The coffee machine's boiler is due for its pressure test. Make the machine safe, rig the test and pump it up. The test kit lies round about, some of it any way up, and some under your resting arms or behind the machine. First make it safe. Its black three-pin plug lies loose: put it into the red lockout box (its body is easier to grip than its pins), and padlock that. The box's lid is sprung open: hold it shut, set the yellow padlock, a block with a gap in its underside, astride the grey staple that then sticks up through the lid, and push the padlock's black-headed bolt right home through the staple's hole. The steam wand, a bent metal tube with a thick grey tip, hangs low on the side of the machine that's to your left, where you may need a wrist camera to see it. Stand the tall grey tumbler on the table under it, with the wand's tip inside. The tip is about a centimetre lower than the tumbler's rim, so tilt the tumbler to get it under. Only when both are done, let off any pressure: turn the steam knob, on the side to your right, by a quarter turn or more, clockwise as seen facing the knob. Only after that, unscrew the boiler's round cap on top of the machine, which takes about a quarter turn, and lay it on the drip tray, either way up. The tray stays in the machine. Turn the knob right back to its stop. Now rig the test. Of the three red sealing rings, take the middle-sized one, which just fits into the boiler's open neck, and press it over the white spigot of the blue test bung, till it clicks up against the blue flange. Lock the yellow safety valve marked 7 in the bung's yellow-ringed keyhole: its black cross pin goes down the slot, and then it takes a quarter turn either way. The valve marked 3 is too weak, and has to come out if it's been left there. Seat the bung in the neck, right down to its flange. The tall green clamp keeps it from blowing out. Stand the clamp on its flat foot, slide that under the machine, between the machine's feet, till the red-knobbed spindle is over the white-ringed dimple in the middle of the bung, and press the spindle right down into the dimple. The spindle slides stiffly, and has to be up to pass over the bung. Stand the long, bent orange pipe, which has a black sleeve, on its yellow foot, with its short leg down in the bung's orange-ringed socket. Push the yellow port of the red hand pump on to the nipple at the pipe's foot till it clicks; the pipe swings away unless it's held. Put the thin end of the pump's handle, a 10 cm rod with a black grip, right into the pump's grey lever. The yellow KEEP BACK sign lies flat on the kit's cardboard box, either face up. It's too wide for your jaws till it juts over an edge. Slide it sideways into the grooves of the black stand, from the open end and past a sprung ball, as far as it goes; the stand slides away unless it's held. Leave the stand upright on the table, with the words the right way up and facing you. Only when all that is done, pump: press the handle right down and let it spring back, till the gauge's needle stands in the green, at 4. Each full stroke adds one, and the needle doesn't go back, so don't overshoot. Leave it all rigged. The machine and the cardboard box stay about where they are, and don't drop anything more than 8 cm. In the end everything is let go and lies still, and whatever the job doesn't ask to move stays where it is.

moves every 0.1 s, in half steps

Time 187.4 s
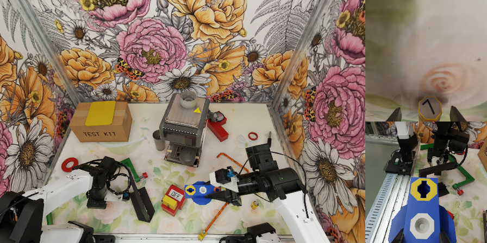C550 R518652308409541499496494600032 L416714321476597500503501400051

L494516494
L494512492
L494508492
L494508489
